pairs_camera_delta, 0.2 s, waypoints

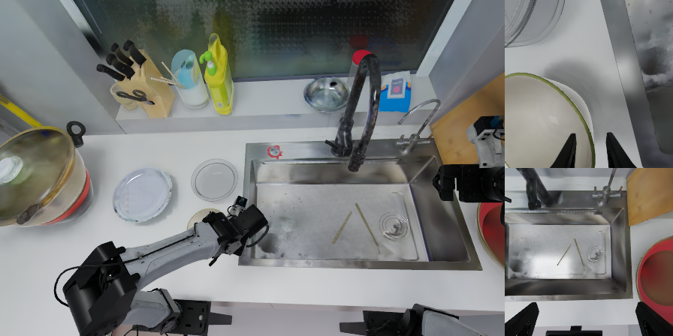R 422 28 560, 13 2 99, 99 -1 -13, 95. L -76 201 827, -13 17 98, 92 39 6, 31. Camera 1068, -10 -49 -87

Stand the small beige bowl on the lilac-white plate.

R: position x=+0 y=+0 z=+0 | L: position x=+0 y=+0 z=+0 rotation rx=-0.1 ry=+0.1 rz=+0.0 grip=-31
